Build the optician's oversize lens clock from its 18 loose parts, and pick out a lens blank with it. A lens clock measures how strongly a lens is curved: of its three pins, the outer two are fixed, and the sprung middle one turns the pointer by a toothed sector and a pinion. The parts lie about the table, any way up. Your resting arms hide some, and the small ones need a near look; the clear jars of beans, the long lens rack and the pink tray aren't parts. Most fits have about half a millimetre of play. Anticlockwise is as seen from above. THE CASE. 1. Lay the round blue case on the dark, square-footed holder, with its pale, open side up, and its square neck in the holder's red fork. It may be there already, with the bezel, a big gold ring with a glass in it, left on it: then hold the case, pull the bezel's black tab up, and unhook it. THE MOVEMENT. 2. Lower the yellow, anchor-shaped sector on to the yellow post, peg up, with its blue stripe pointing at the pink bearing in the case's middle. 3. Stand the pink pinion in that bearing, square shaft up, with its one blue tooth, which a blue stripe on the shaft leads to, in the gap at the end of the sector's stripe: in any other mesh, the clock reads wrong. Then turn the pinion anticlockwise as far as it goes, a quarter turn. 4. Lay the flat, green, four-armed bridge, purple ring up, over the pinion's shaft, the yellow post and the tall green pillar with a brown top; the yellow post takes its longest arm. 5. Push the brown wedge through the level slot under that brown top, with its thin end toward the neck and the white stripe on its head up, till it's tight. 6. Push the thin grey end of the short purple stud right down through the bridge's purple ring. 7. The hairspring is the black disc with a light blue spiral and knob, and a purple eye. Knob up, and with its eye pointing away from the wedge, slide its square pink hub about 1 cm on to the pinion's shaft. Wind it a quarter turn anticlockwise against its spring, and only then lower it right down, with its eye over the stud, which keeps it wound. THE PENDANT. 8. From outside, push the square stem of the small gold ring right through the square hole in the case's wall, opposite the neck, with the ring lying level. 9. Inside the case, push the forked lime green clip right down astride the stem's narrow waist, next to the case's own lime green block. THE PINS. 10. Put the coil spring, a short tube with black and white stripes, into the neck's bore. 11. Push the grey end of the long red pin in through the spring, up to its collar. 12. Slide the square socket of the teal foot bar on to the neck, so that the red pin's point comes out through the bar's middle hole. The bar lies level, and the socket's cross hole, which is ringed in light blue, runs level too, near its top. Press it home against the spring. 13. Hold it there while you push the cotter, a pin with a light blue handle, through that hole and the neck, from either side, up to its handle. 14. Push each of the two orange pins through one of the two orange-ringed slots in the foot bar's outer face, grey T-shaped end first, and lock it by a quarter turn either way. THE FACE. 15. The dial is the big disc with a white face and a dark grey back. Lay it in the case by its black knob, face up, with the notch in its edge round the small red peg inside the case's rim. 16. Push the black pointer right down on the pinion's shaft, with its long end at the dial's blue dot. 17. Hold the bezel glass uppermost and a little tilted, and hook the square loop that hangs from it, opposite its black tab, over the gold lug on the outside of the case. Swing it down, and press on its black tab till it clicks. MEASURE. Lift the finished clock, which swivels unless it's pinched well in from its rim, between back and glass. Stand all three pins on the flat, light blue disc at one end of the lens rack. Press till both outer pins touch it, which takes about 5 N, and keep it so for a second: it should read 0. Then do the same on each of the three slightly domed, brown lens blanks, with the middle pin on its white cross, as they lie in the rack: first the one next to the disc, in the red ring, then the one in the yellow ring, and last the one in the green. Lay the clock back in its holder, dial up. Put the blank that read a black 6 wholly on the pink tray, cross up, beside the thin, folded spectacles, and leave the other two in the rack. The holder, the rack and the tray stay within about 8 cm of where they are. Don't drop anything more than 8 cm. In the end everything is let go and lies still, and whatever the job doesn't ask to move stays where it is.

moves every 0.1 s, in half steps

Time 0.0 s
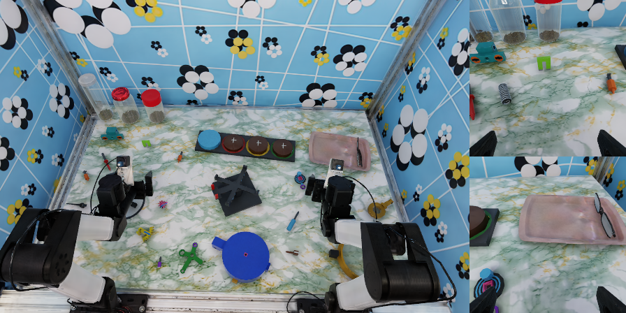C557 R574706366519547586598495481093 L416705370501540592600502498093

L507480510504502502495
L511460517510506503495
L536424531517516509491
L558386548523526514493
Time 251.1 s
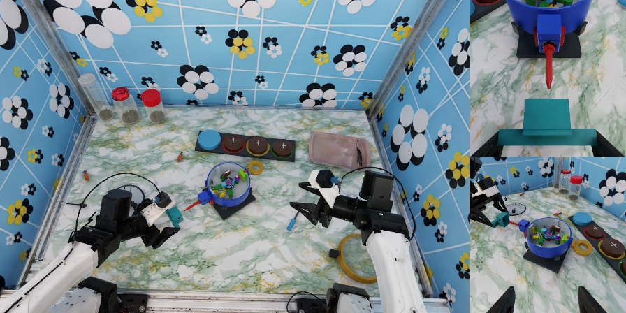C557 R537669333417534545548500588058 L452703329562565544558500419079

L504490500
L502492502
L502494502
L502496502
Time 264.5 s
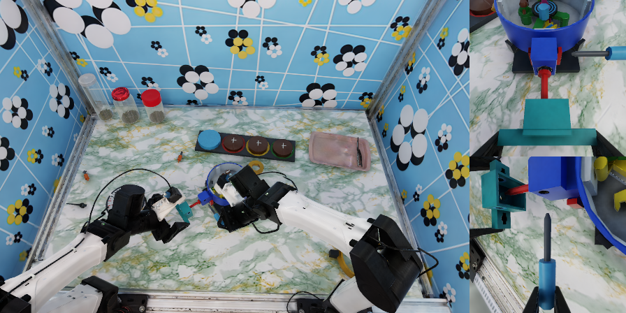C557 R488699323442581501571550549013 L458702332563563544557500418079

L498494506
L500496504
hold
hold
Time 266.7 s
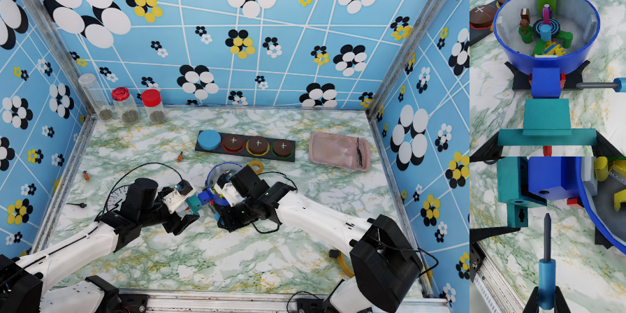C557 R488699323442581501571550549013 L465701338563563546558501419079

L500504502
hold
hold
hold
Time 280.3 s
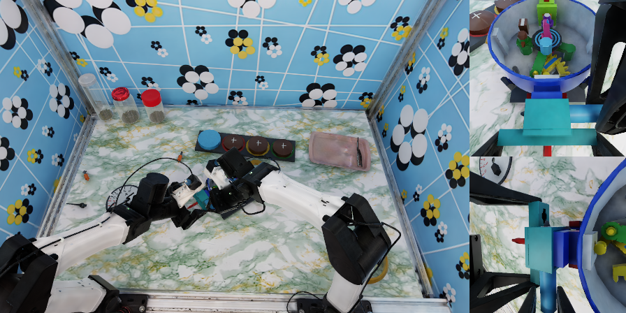C557 R480698335442582501571550549019 L470701342563563545558501419079

R502504498
R500504498
R500504498
R502504500
R502504500
R500504500
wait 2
L500502500498500500514
L500502500498500500513
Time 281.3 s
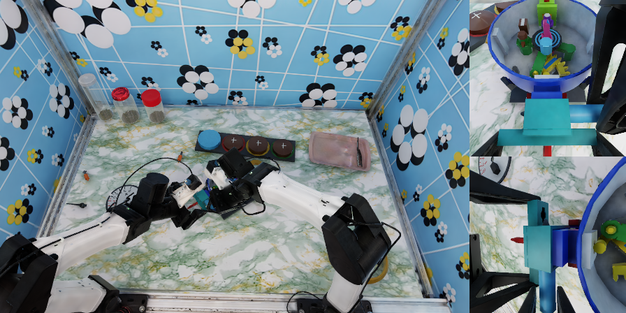C557 R480699335443582500572550549019 L471701342563563545558501418085

L500502500498500500511
L494506498
L494508498
L494508498
L494508500
L494506500
L494508498
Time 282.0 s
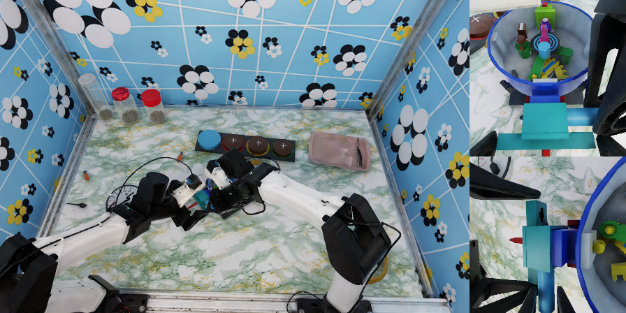C557 R480699335443582501572550549019 L471701342564562545557501418091

L496506498
L496506498
L496506498
L496508498
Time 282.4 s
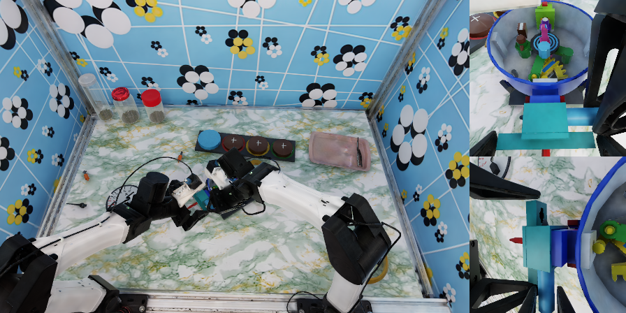C557 R480699335443582501572550549019 L471701342564563545557500418091

L498506498
L498506498
L498506498
L496506498
L496506500
L498506500
L498504498
L498504500
L498504500
L498504500
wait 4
R512484499 L487488489
R524466498 L474476480
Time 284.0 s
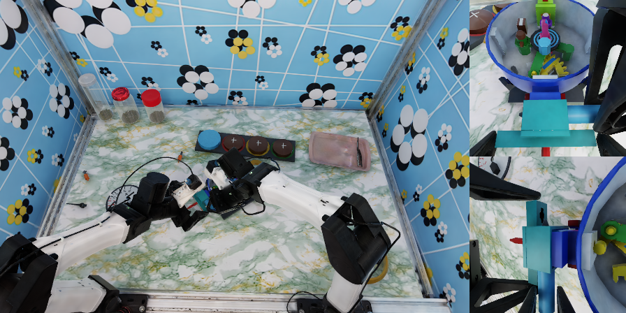C557 R480699335443582500571550549019 L471701342563564544558500418091

R540448497 L458458471
R550426498 L449446464502500500500
R568412501519496507500 L441450486502490500487
R584414500531494510500 L439456513500480498487
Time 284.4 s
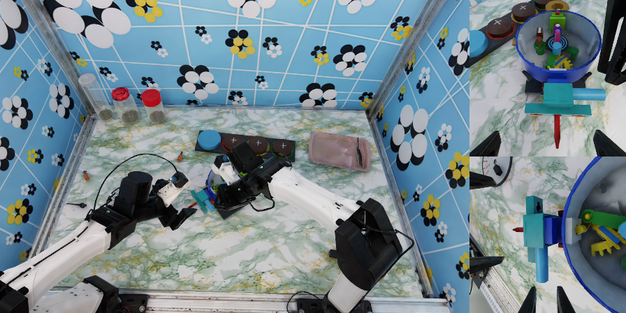C557 R487691336442581502571550549019 L462692340560562551563503422082

R612424493554486518500 L420470554498460498483
R632436490568482521500 L404472584498446496490
R640440493582478524500 L387480595498434496488
R632430500592474527500 L375490596494428498493
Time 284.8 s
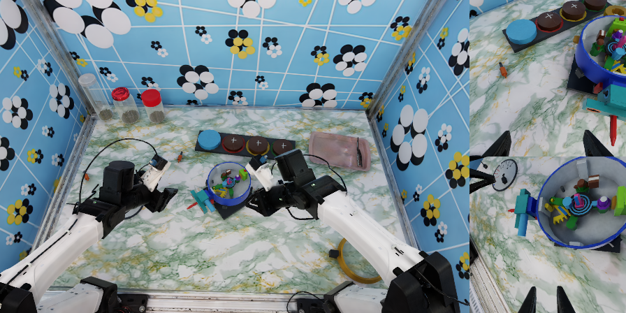C557 R510683334434571523566540563019 L446690352544563564582501443065

R621426503594472527500 L366498586496426498489
R614428497594470525500 L358496583498426496493
R592436493584468520500 L351502572498426496490
R573442484575466516500 L349502566500426498493
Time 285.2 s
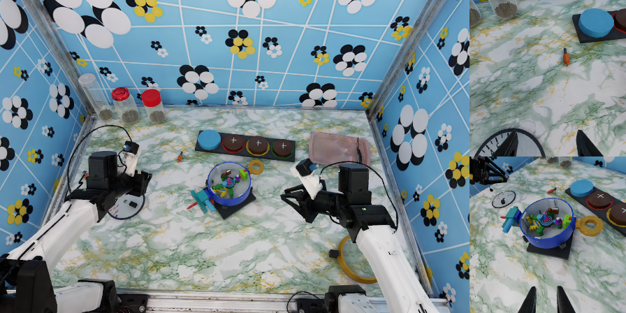C557 R532675336426550546560518578019 L423694363517568571598498478052

R543452481561466513500 L347506552502426498490
R526462478549470510500 L345510542502426498493
R506476475531476508500 L340516528500426498489
R494486478517482507500 L339520518500428500492
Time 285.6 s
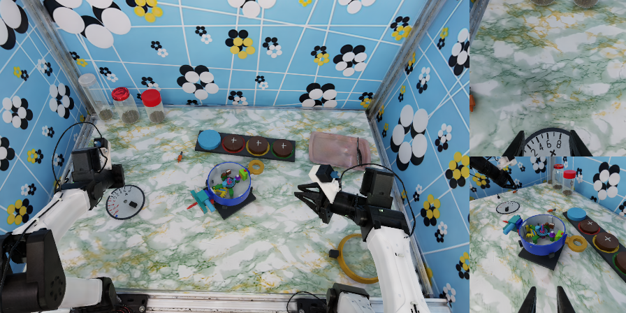C557 R538670336420536548551501586019 L399700367491573568599497516039

R491494481508488503500 L350528505498432500494
R493496485502494504500 L359536493496436500500
R495498486 L387540495496448500500
R497500488 L411542497496460502500
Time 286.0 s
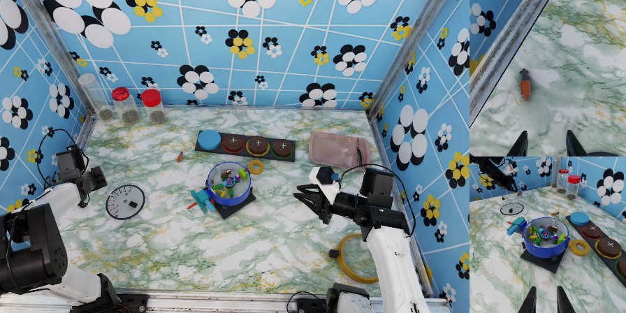C557 R538669335418534546549500587019 L379709365472577557589499545035

R497500488 L441532511500476502500
R499498492 L459522521504486504500
R500500496 L472502524508492505500
L480490522510494505500
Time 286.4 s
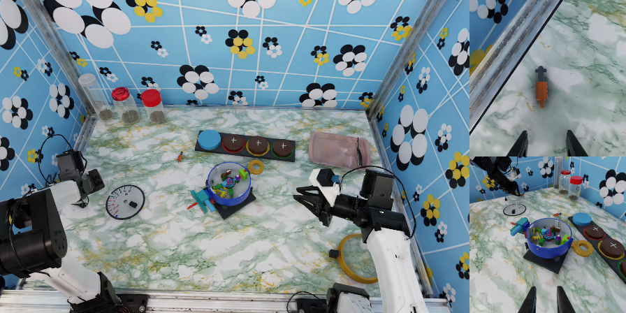C557 R537669333417533545548500588019 L374715365469579553586500551035

L483482515510494505500
L485484513508496503500
L487486511506496504500
L489486509506496504500
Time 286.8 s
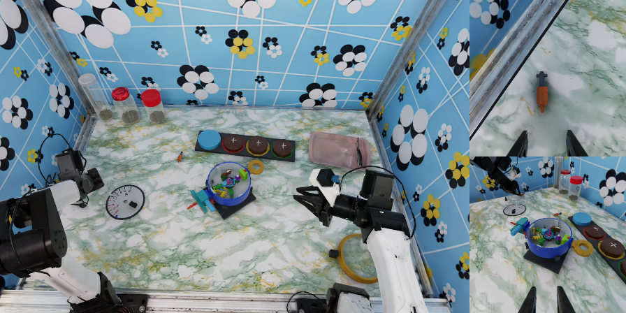C557 R537669333417533545548501588019 L374714366468578554586500551035

L491488509506496504500
L492492505
L496496502
hold
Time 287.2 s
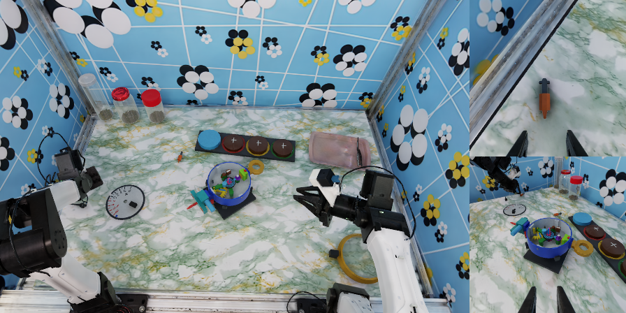C557 R537669333417533545548501588019 L373713367466576555585500553035

hold
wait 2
L495512508
L489520515
L489524517
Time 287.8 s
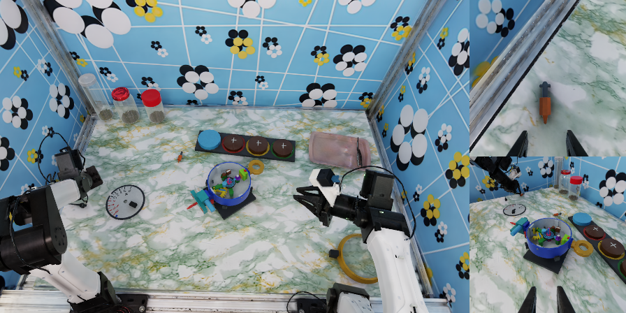C557 R537669333417533545548500588019 L371715369466576555585500553035

L489524515
L493516515
L491514517
L493512515
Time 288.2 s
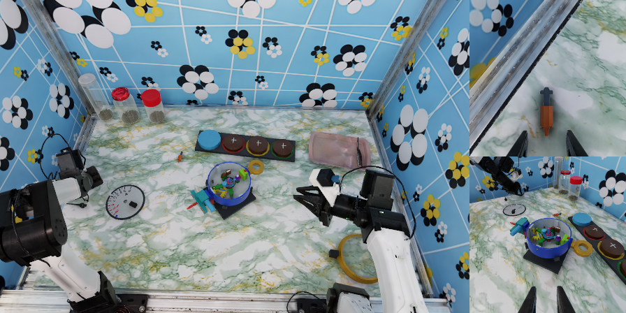C557 R537669333417533545548500588019 L370717370465576555584500554035

L495514512
L497516512
L495518512
L497514510
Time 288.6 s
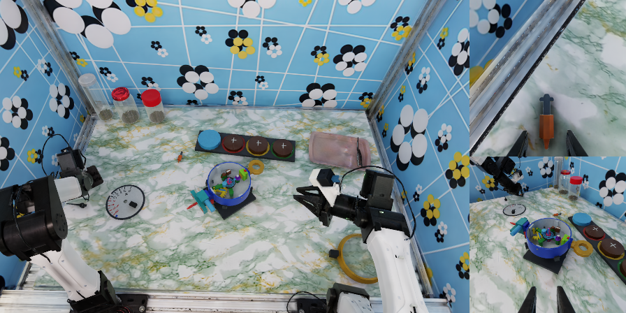C557 R537669333417533545548500588019 L369719372465576555584500554035

L500508506
L502504504
L504502502
L504504502
L504504502
L504504502
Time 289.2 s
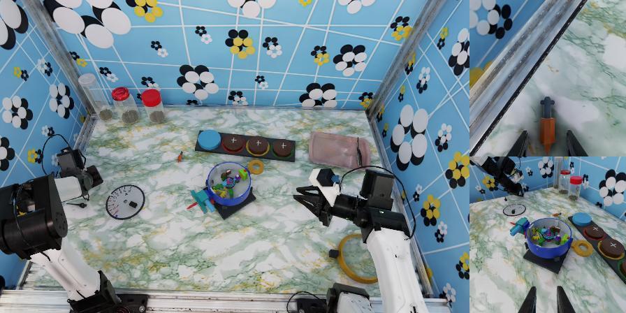C557 R537669333417533545548501588019 L368720372465576555584500554035

L504504502
L502504500
hold
hold
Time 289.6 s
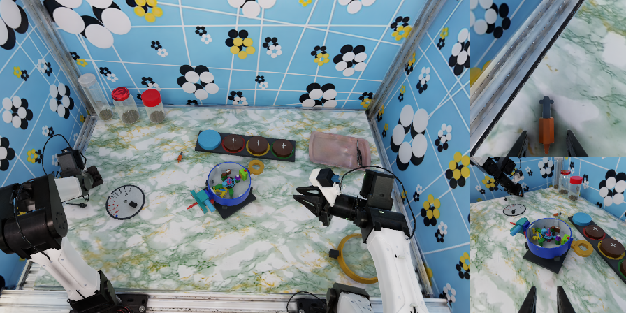C557 R537669333417533545548501588019 L369720372465576555585500553035

L502500500500500500465
L500500500500500500465
L500500500500500500485
L500500500500500500489
